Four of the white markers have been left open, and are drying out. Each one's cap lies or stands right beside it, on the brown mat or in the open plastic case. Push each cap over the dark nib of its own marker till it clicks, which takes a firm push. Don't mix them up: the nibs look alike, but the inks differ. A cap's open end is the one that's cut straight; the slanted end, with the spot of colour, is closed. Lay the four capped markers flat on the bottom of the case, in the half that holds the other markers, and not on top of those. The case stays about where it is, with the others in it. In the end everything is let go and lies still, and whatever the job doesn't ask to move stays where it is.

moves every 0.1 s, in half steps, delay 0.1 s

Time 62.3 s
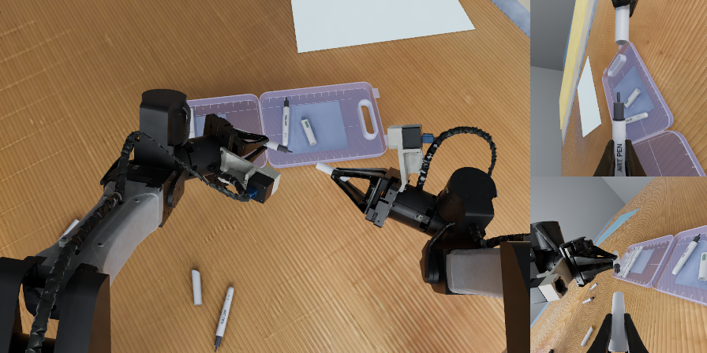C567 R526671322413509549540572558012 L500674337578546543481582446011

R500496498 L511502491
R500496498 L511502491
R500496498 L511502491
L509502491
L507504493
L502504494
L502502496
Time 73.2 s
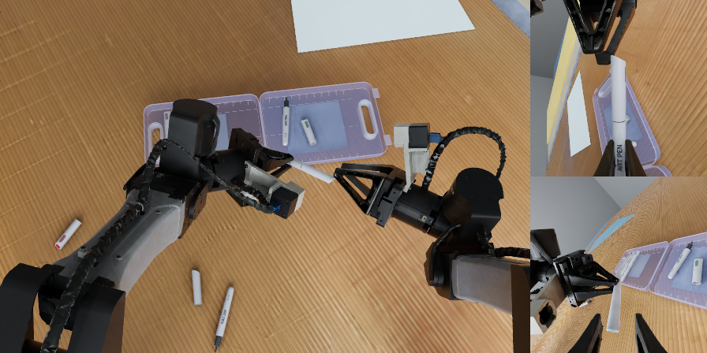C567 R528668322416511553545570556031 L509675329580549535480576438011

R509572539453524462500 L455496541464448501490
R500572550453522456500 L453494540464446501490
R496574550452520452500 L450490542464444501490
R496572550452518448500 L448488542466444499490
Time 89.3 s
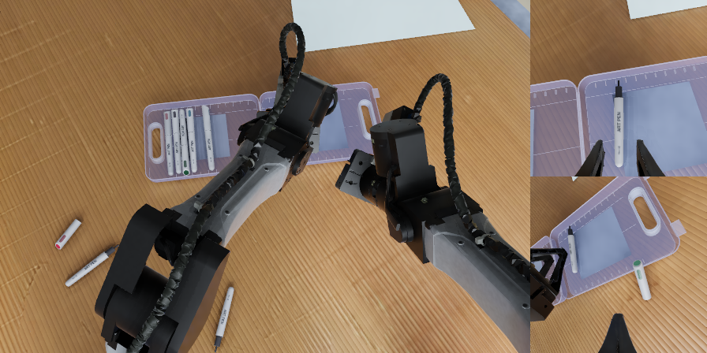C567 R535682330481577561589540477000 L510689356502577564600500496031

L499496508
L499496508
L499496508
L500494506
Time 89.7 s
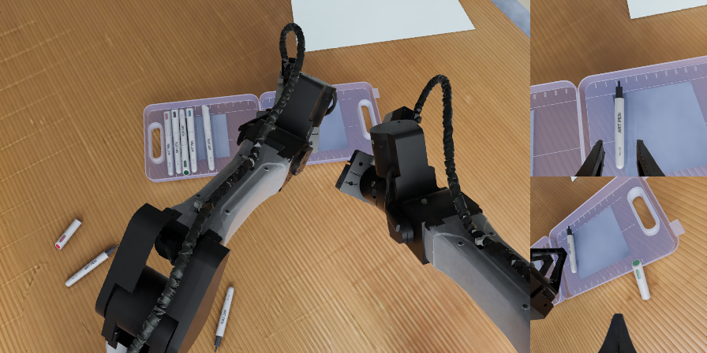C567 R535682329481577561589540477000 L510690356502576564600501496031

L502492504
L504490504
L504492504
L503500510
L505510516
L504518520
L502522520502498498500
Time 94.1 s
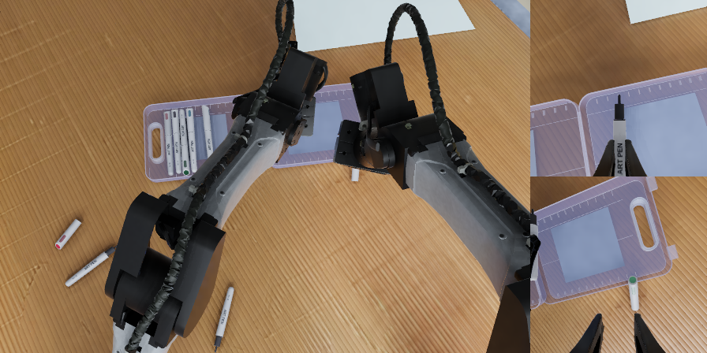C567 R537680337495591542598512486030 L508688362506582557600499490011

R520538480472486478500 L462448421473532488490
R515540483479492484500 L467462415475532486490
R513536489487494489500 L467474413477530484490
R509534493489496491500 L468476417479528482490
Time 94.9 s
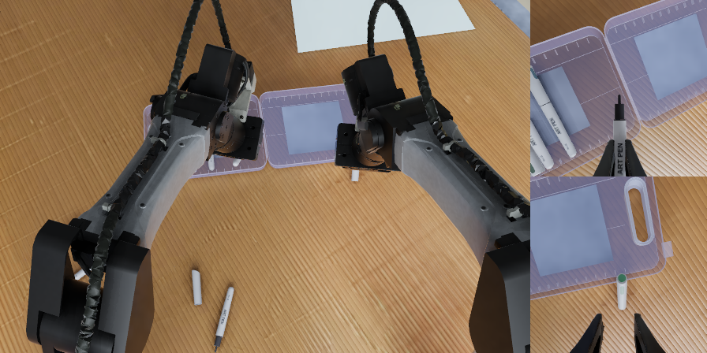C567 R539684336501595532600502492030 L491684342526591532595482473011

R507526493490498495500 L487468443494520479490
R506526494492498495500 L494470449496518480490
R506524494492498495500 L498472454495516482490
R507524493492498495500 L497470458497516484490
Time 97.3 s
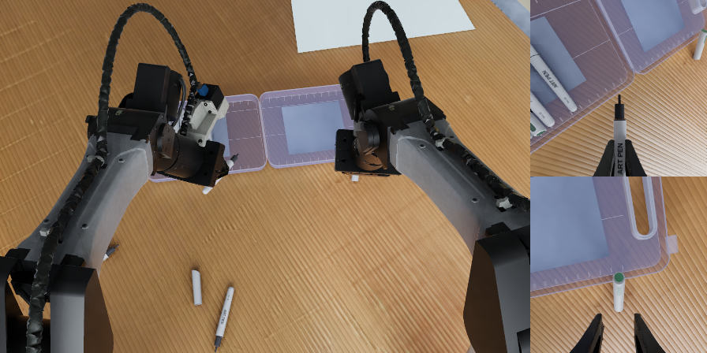C567 R539688334503596528600499493030 L483681329546587519585463463011

L505482488
L505482490
L505482492
L505484492
L505484492
L505484492
L505484492
L505484492
L505486492
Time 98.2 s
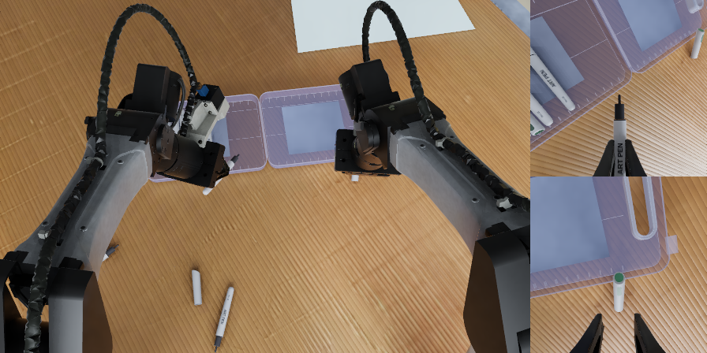C567 R539688335503596528600499493030 L483680328546586519585463462011

L502490494
L500498496
L500502496
L500502496
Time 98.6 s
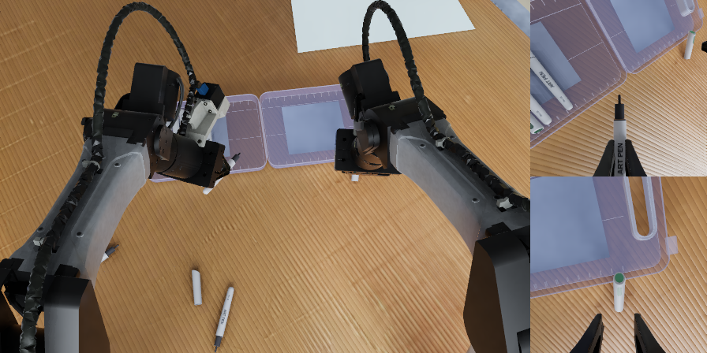C567 R539687335503596528600499493030 L484678328548586520584462461011

hold
hold
L500502498
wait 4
R500512502
R502522502
R502536504
R502546502
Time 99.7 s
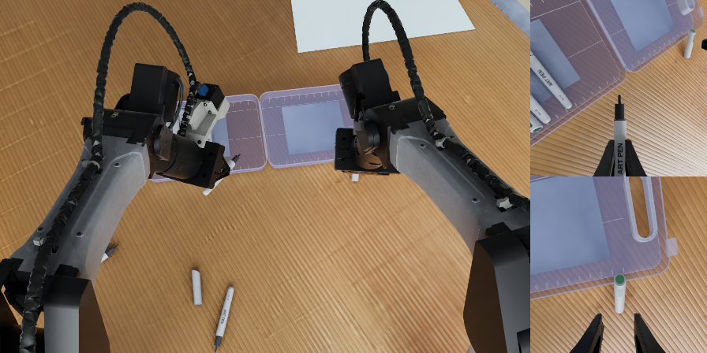C567 R539687335503596529600499493030 L484678328548586520584462461011

R504552496
R504552496
R504546496
R504542498
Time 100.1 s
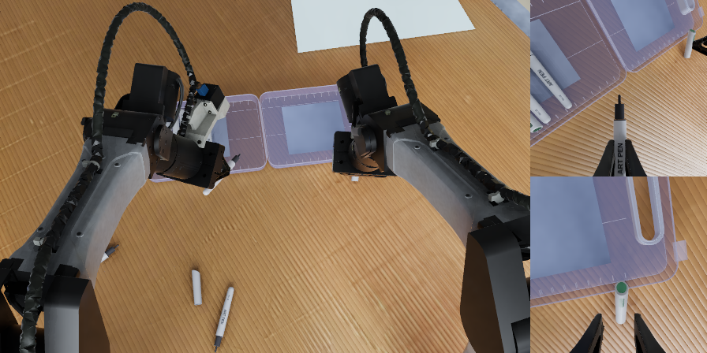C567 R539691336502596529600499493030 L484678328548586520584462461011

R504538496
R506538494
R506538494
R507538493
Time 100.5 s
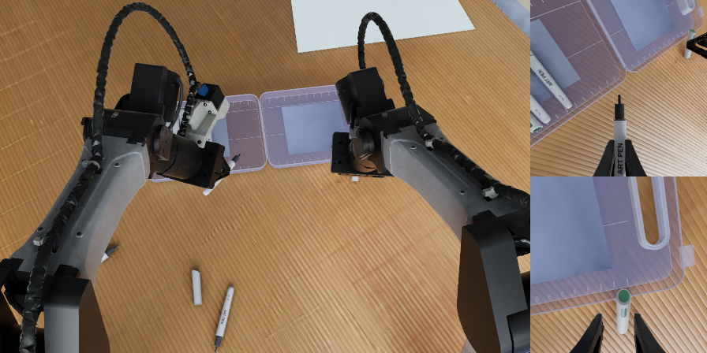C567 R539693337502595530600500493030 L484678328548586520584462461011

R507538493
R507534491
R507530491494502500500
R507528489494502500500
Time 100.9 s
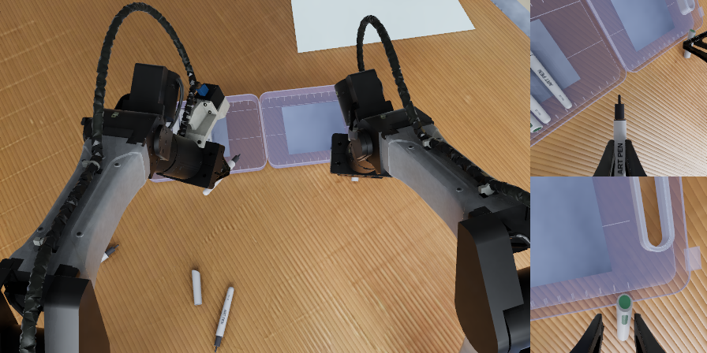C567 R538695337502595530600500493030 L484678328548586520584462461011

R507528489494502500500
R507528489494502500500
R507528489494502500500
R507528489494502500500
R507528489494502500500
R507524489494502500500
R502512494
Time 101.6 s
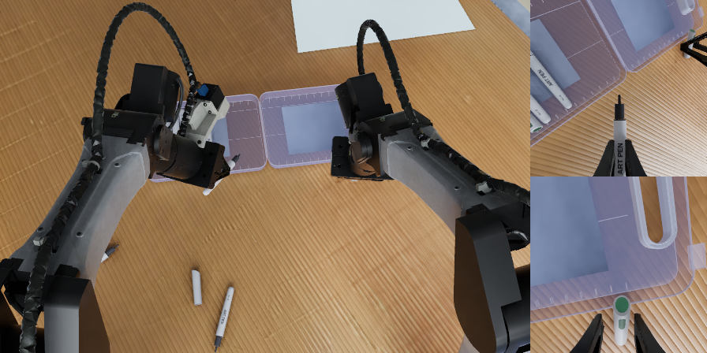C567 R539697337503596529600499493030 L484678328548586520584462461011

hold
hold
hold
R498500500500500500470
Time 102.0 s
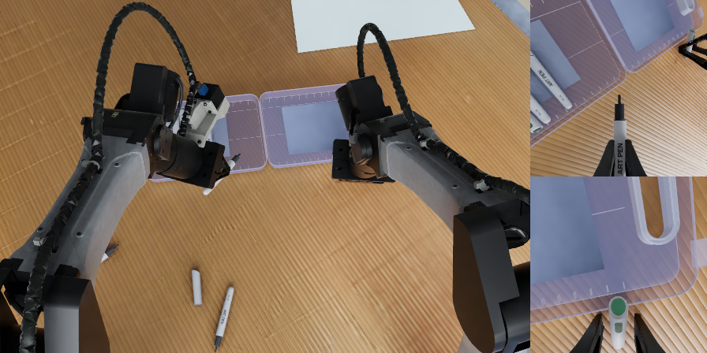C567 R540698336503596528600499493030 L484678328548586520584462461011

R500500500500500500470
R500500500500500500489
R500500500500500500489
R498500500500500500489
L499502484496502496490
L499502468495506490490
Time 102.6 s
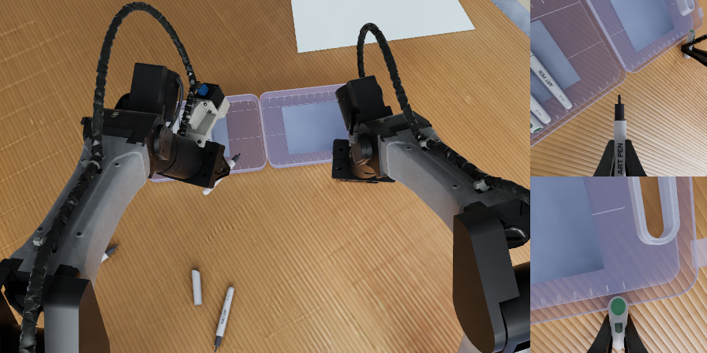C567 R540698336503596528600499493012 L484678328548586520584462461011

R500478500 L496502444491508483490
R500458500 L494500423490512479490
R494440498497512508490 L495488415494512477490
R488422499497522518490 L497480415498514474490
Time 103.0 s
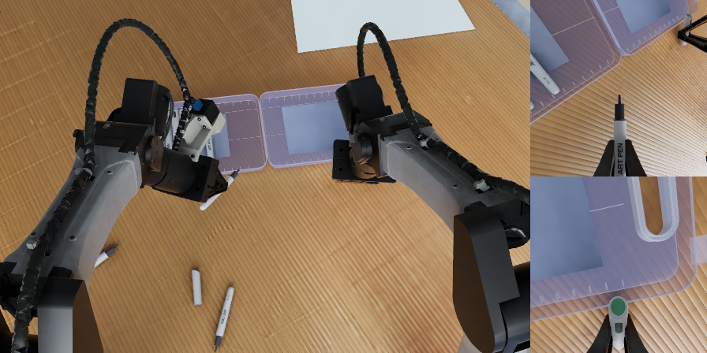C567 R540698336504596526600498492012 L483681321554583513580454462011

R473418492492534525490 L499480416498512474490
R462422479488540529490 L499484416498512472490
R446430468485544531490 L501488414498512470490
R435438457482544531490 L503488412499512468490
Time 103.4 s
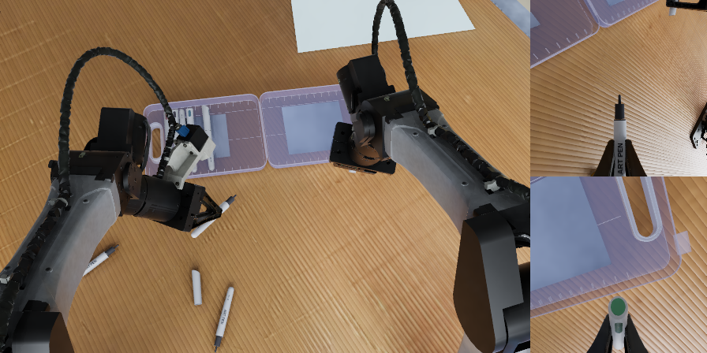C567 R538691337500597523598505480012 L481679310563577510573445460011

R424446450480542528490 L509486416499512462490
R418448447480542526490 L516484421500512456490
R420456447480544524490 L524484446502510456490
R422462446478544522490 L533482468503506458490
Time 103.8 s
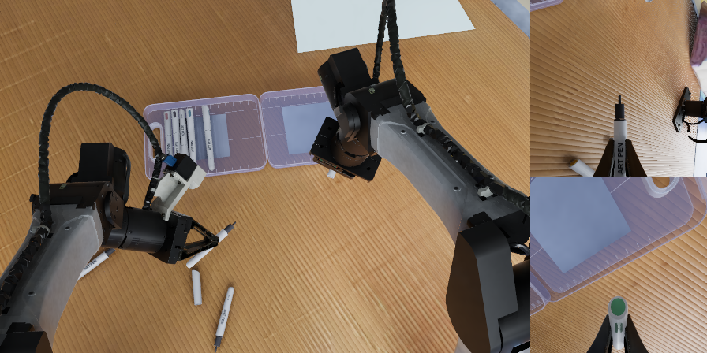C567 R527685331492599515589514457012 L481679298577564505560431459011

R426466448476544520490 L533482489505504468490
R434468453478542518490 L528488498504504478490
R447476460481536517490 L522494500501502486490
R457484460481532513490 L518500497497502492490
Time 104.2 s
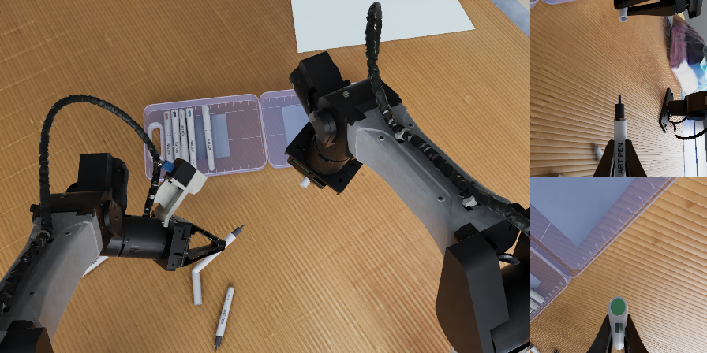C567 R517682326486599509579517441012 L484677297584554506550426456011

R465484465481526511490 L516502497494500494490
R467484467483522509490 L514502497494500496490
R470484472487516507490 L514502497494500496490
R474488474490510505490 L514502497494500496490
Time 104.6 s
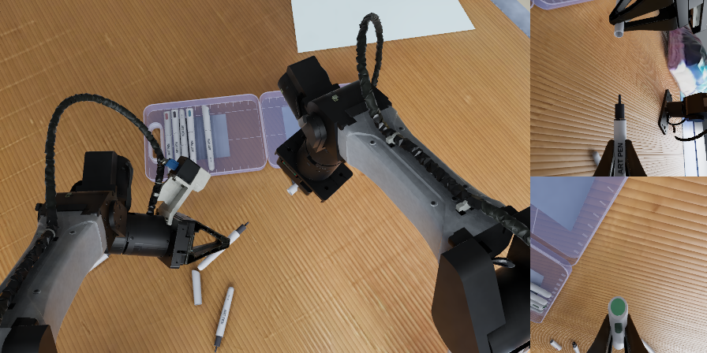C567 R512682322482598504568515428012 L485677298585552506549425455011

R478488476492506503490 L512502497494500496490
R480488476494502502490 L510502497494500496490
R482488476 L508502497494500496490
R482488476 L508500495496500496490
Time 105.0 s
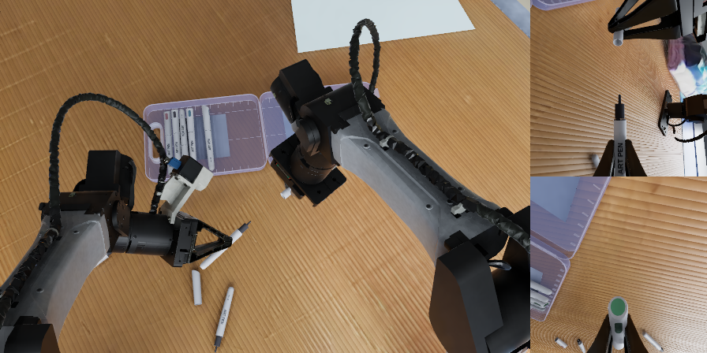C567 R510682320481598502565515425012 L486677298585552506549425456011

R486488479 L506500494496500496490
R489488481 L506500494
R493488483 L507498493496502496490
R493488483 L507500493496502496490
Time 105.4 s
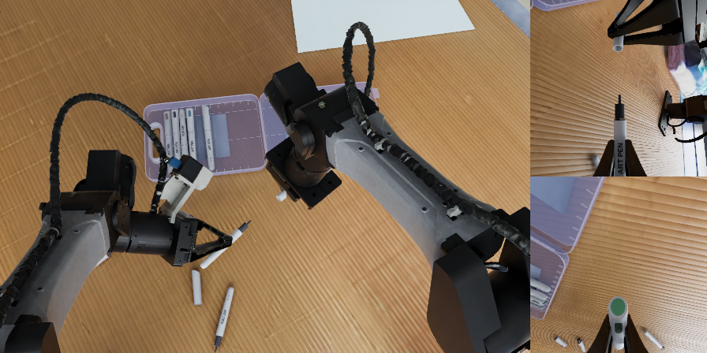C567 R508682319481598502565514425012 L486677299585552506549425456011

R493488485 L507500493496502496490
R495488486 L507500493496502496490
R497488488 L507498493
R497488490 L507498493
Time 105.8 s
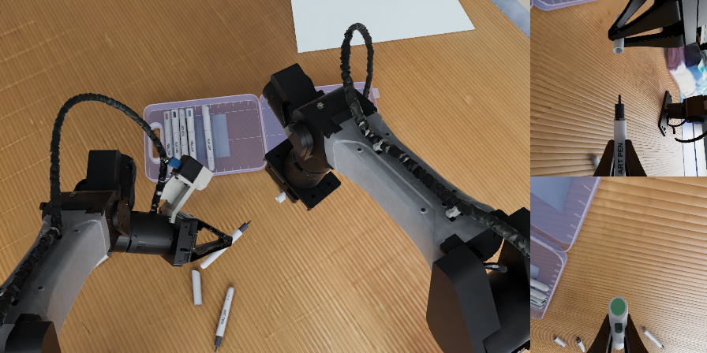C567 R508682318481598501565514425012 L486677299585552506549425456011

R497488490 L507498493
R497488490 L506500494
R497488490 L506500494
R497488490 L504500494
R497488492 L504500494
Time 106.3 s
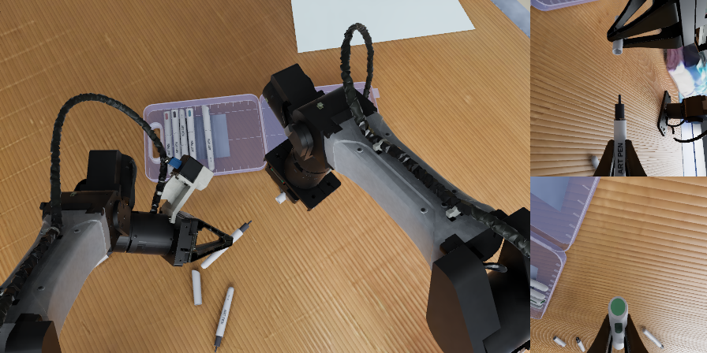C567 R508682318481598501565513425012 L486677299586551506548424456011

R497488492 L504500494
R496488494 L504500494
R494488494 L504500494
R496488494 L504500494
R496488494 L504500496
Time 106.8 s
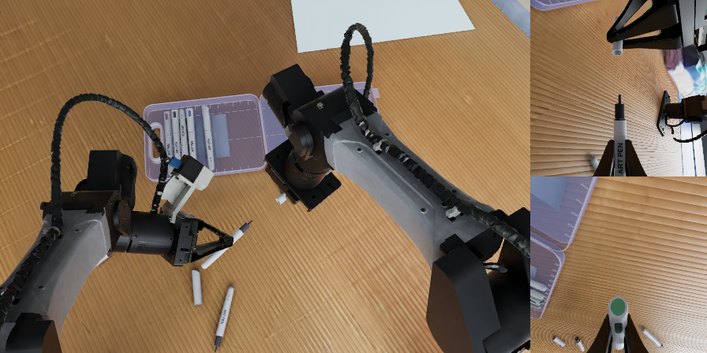C567 R508682318481598501565513425012 L487677298586551505548424456011

R496488494 L502500496
R496488494 L502502496
R496488494 L502502496
R496488496 L502502496
R496488498 L502502496
R498488500 L502502496
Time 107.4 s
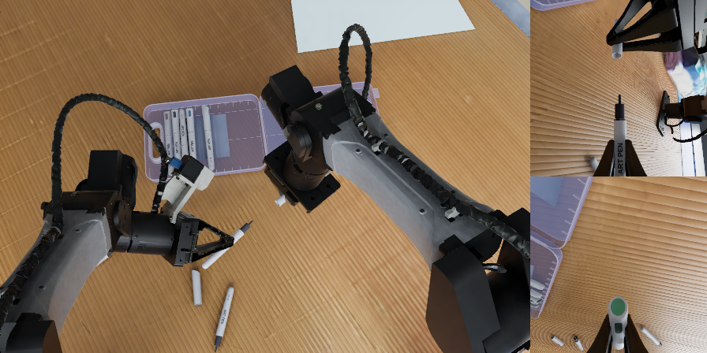C567 R508682317481598499565512425012 L487677298586551505547424456011

R498488502 L502502496
R498488502
R498488504
R498488502
R498488502
R494488500 L500502496
R490490497504498502490 L500504496
R487490493504496502490 L500504496
R485490493504494502490 L500506496
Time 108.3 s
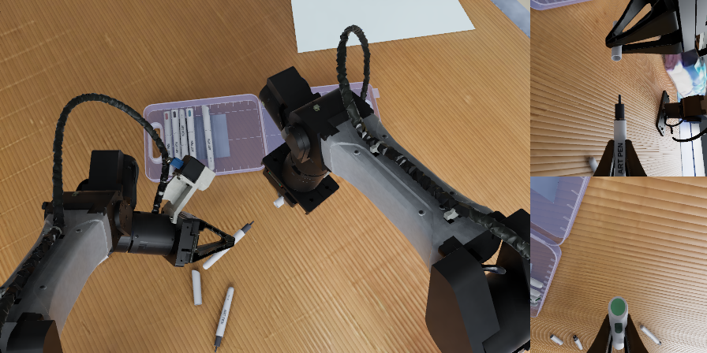C567 R507681316481598499566512426012 L487677298586550505547424456011

R485492493504494502490 L500506496
R485494493502494502490 L500506494
R490494495 L500504494
R494494500 L500504494
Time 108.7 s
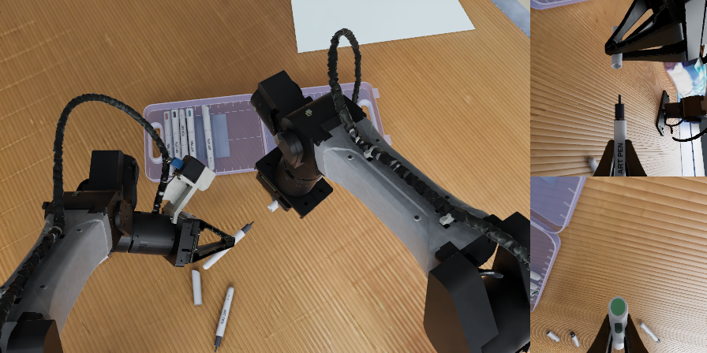C567 R505681314481598499568512428012 L487677298586550505547424456011

R498494502 L500504496
R500494502 L500504496
R500494502 L500504496
R500494502 L500504496
R500494502 L500504496
R500494504 L498504496
R500494502 L498504496
R500494502 L500504496
R500494502 L500502498
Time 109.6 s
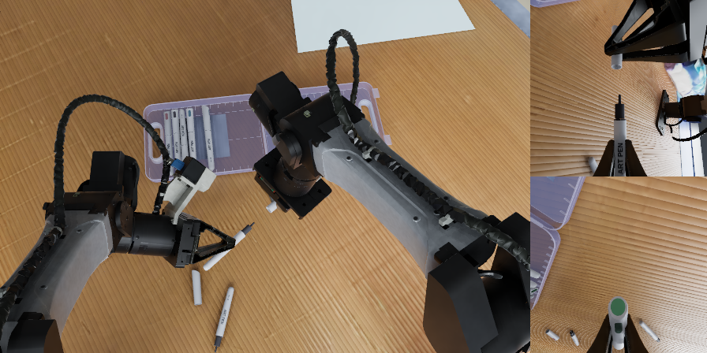C567 R504681314480598499568513428012 L487677298586550504547423456011

R500496502
R500496502
R500496502
R500496502
R500496502
hold
R500498502
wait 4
R496498500
R494498498
R490500495502498500490
R489500493502496500490
R487500491
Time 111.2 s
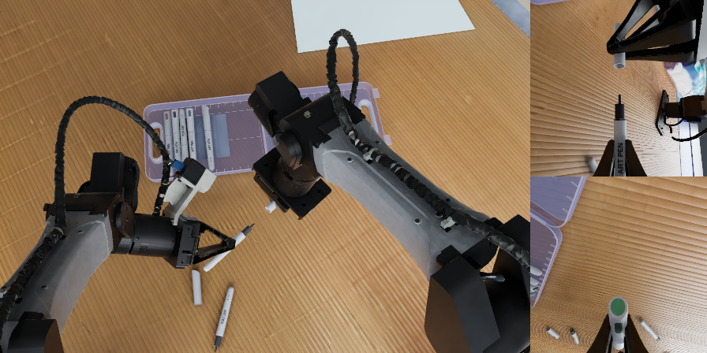C567 R504680314480598499568513428012 L487678298586550504547423457011

R487502491500496500490
R487504489500496498490
R485504487498494500490
R485504489
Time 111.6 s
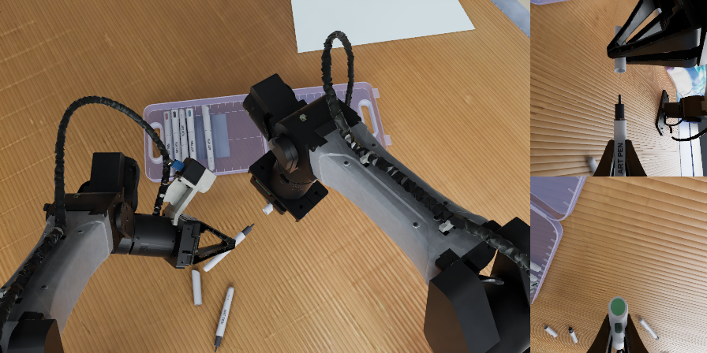C567 R503680313480598500570514429012 L487678298586550504547423457011

R487502491
R490502495
R494502500
R494502500
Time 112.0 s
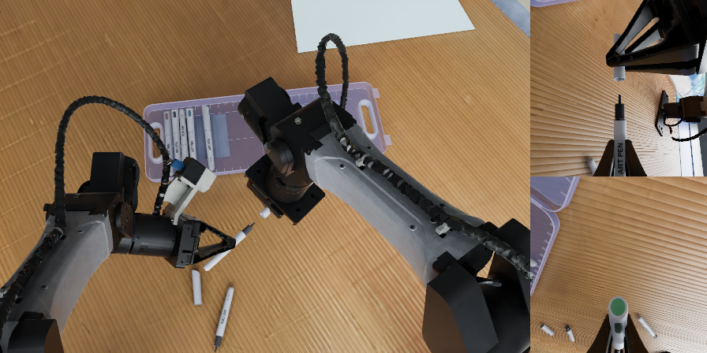C567 R502680312481598499571513431012 L487677298587550505546423456011

R494502500
R494502502
R494502502
R494502500
R494502500
R494502500
R494502500
R494502500
R492502497 L504502504
R490502495 L507502509
R489502493 L515502515
R487502491 L520502520
R485502491 L524502526
